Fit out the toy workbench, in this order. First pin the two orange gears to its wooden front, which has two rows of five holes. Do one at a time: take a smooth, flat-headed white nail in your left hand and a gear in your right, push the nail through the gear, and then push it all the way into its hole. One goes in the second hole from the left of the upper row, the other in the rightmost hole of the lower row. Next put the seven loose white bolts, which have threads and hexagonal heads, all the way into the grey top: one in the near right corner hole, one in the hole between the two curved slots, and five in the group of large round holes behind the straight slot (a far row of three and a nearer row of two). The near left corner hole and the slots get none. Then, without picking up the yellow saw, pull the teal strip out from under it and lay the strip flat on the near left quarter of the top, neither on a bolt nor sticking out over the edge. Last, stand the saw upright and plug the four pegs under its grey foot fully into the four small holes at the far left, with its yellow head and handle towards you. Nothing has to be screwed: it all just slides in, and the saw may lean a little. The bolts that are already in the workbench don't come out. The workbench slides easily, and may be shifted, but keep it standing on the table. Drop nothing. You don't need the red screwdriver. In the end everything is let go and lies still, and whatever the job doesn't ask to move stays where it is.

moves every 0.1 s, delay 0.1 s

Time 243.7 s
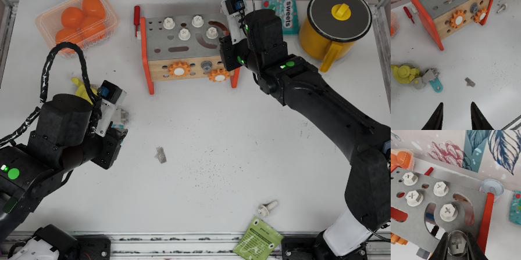C570 R522678367464559573591503542022 L463667306534578552585498448032

R500505500500501500510
R501504499500501500509
R501505499
R501506498
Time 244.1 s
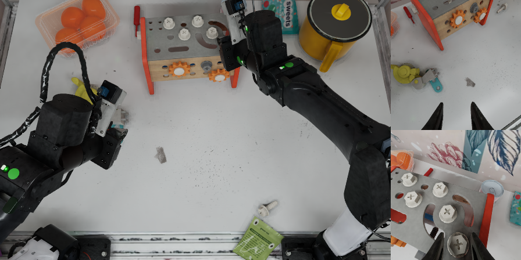C570 R522678367464558574591503542032 L463667306534578552585498448032

R501505498
R501506498
R501506498
R501506498
R503494494
R504483491
R508477474493494488500
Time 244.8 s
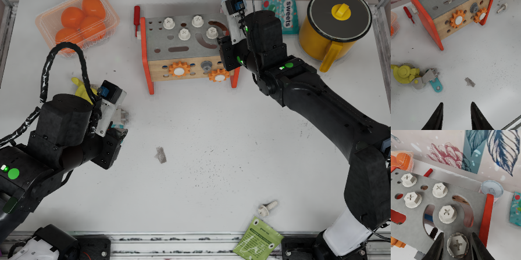C570 R522679367465558573591502542032 L463667306534578552585498448032

R511469459488486479500
R514472437484476470500
R516486416480468464500
R517511401475463462500
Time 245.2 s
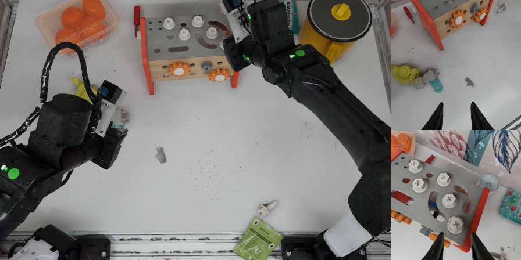C570 R525670357469572562583488555032 L463667306534578552585498448032

R518527397472460462500
R520529404473461466500
R520523410475462471500
R518515419478465477500
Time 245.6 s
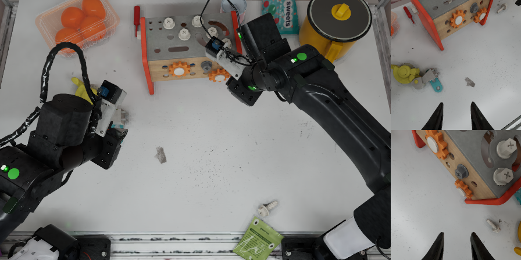C570 R528680332481593531552483584032 L463667306534578552585498448032

R517512424479467481500
R517512430480470483500
R517513433481471485500
R516511438482473487500
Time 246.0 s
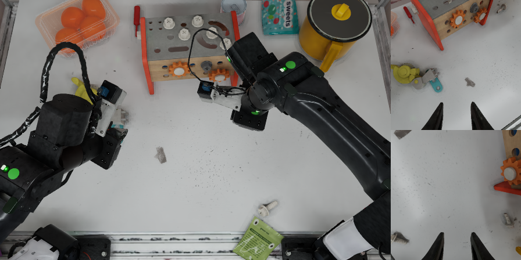C570 R530685316491599510523492597032 L463667306534578552585498448032

R515509441482475488500
R514506446483477490500
R514506449484478491500
R515507451484479491500
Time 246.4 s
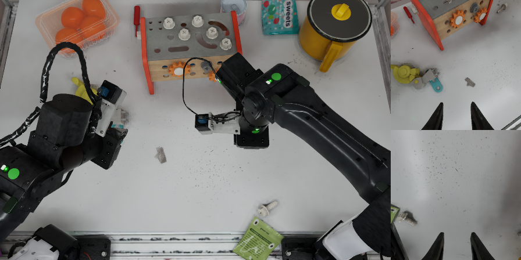C570 R532690304499600498501502600032 L463667306534578552585498448032

R515506453484480491500
R514504455485482492500
R514504457485483492500
R515504458484483492500
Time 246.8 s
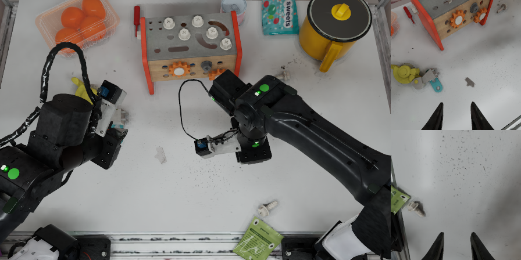C570 R533693296507599490484511598032 L463667306534578552585498448032

R515503459484484492500
R515504460484484492500
R516505460484485491500
R516505462484486491500
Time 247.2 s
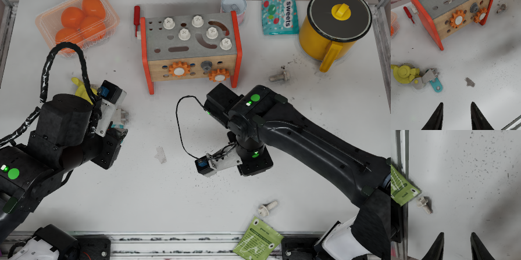C570 R534696290512598485470518594032 L463667306534578552585498448032

R516505463484486490500
R516504464484487490500
R517503464484487490500
R518503466484487490500
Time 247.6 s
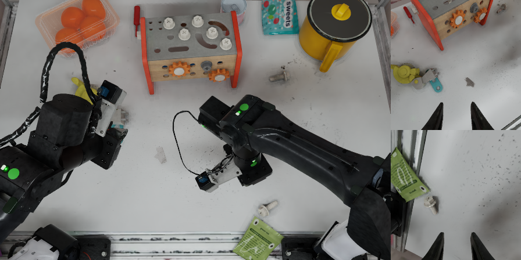C570 R534699285518596480460526588032 L463667306534578552585498448032

R518502466484488490500
R518502468484489490500
R518501468484489490500
R519501470485490490500
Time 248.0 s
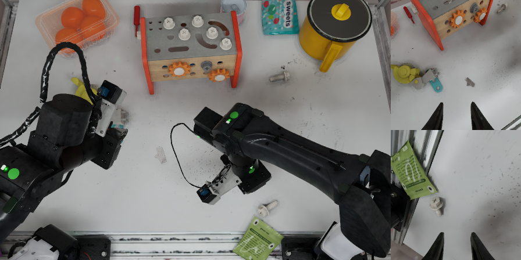C570 R535703281524594476452533581032 L463667306534578552585498448032

R519500471485490490500
R519500472486493491500
R519501474488495492500
R519501476489497493500
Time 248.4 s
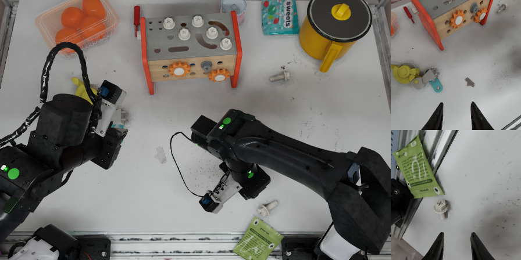C570 R537706278529592472448539576032 L463667306534578552585498448032

R516502478491497494500
R513498481492498495500
R512495482492498495500
R511493483492498495500
